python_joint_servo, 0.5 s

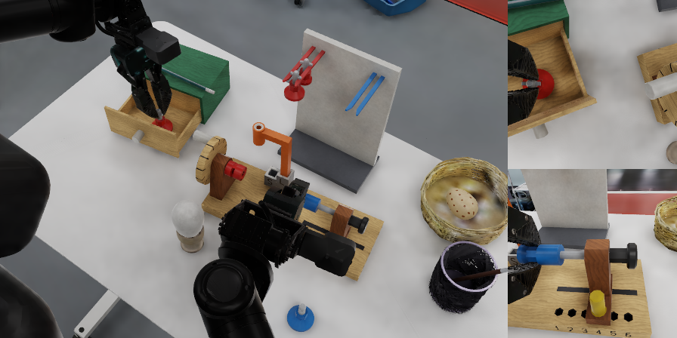R joints -21 -24 55 -109 -112 -47 -51, 522 -55 98, 73 16 -67, -66 -9 -74, 19. L joints -74 40 -87 -50 7 -4 -71, 549 300 64, -4 -24 -97, -98 17 0, 10. Camera 18 -325 967, 47 34 -81, 59 -81 0
right.servo_j([-0.373, -0.422, 0.953, -1.908, -1.951, -0.827, -0.893])
right.gripper.move(0.019)
left.servo_j([-1.285, 0.702, -1.522, -0.871, 0.122, -0.071, -1.237])
left.gripper.move(0.010)

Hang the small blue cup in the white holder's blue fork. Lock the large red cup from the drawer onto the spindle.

right.servo_j([-0.380, -0.384, 0.978, -1.891, -1.916, -0.848, -0.910])
right.gripper.move(0.000)
left.servo_j([-1.330, 0.761, -1.513, -0.994, 0.130, 0.000, -1.281])
left.gripper.move(0.000)
